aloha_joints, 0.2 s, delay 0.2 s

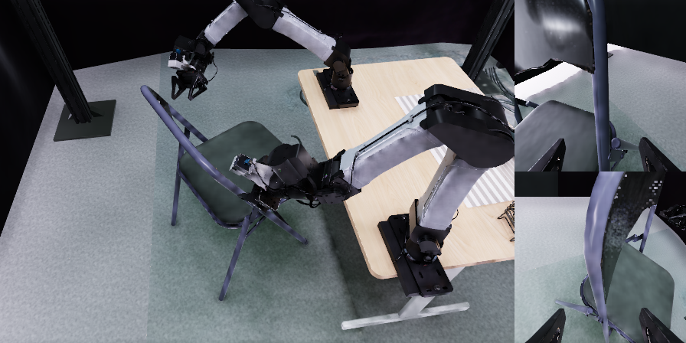R joints 158 92 36 21 17 -11, -365 -111 90, -63 56 -54, 47 83 32, 70. L joints 157 153 109 -28 -73 -55, -533 358 0, -45 -85 -28, -80 52 -29, 70. Camera -414 -631 761, 9 63 -77, 99 -14 0
[2.742, 2.674, 1.897, -0.493, -1.277, -0.954, 0.74, 2.764, 1.604, 0.634, 0.373, 0.297, -0.200, 0.74]

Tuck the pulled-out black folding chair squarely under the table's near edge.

[2.768, 2.759, 2.002, -0.512, -1.335, -1.000, 0.74, 2.788, 1.657, 0.663, 0.472, 0.317, -0.238, 0.74]
